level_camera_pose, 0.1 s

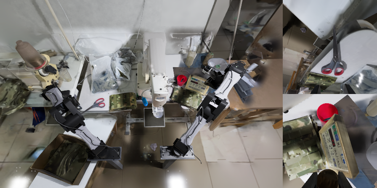R 418 786 599, -34 80 50, 68 -16 72, 31. L -450 879 474, 31 93 21, -57 1 82, 35. Camera 985, -2 84 54, 100 3 0
R605697400466580550568484572031 L388720369531593521443501582035

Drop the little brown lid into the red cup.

R599689406476582552567475570028
